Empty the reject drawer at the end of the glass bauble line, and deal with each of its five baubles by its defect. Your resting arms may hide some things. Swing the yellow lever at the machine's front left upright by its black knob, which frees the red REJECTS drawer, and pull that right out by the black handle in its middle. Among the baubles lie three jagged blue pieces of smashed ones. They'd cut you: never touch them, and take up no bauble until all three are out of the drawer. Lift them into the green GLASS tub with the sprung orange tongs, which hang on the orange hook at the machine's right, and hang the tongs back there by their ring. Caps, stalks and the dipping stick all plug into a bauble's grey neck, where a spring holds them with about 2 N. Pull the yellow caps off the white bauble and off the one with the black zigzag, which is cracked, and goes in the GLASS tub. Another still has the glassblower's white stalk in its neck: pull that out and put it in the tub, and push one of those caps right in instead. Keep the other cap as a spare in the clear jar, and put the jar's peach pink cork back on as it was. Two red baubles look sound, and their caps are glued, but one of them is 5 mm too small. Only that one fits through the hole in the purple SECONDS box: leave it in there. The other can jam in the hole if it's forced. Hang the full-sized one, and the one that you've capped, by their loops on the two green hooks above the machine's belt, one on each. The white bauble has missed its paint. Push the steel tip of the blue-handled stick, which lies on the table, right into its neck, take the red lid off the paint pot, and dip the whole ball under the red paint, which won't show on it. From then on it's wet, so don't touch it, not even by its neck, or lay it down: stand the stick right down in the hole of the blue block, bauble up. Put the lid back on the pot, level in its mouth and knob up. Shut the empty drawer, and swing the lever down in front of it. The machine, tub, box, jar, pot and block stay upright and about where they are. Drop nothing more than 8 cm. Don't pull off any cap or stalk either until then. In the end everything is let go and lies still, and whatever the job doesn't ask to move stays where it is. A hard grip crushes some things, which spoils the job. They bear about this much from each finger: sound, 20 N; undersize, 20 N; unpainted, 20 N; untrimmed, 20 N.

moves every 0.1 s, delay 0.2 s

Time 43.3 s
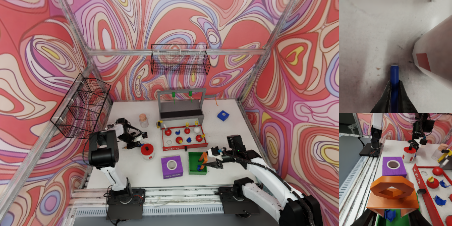C550 R543687319407537501499494600046 L449720359542590508520500402013

R484480508502503499500 L504498496498500496490
R486481511503504499500 L504498495498500495490
R488482513505505499500 L504498495498500495490
R489483513506504500500 L504498495498500496490
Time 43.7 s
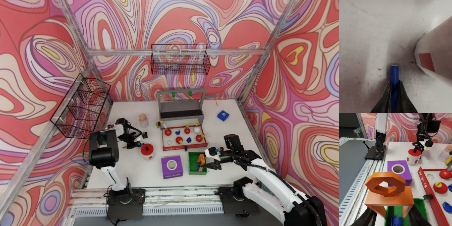C550 R539685316407537496495500600046 L449720359543590509519500402013

R489484513506504500500 L504499495498500497490
R489484513506504500500 L503499495
R488484513506504500500 L501500496
R490485513506504500500 L500500497
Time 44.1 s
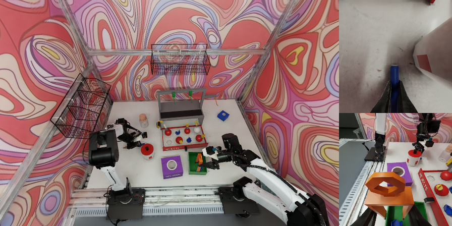C550 R536684316408538496496501600046 L449720359545589509520500402013

R492486513507504501500
R495486513507504501500
R496486512507503501500
R496487511506503501500
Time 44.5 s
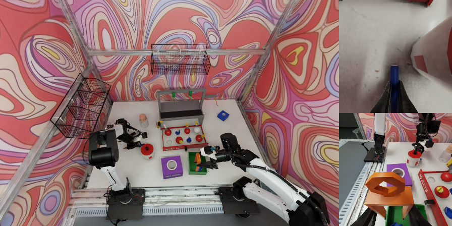C550 R534683316408538497497501600046 L450720358546588507519498402013

R496487511506503501500
R497489509506502501500
R498493506504502500500
R499497503
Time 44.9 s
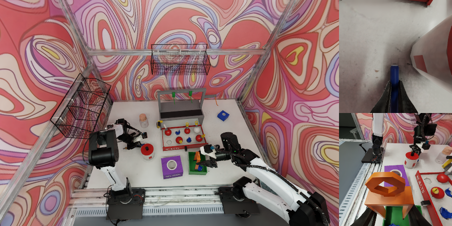C550 R533680318407538500498497600046 L450720358546588507519498402013

hold
hold
hold
hold
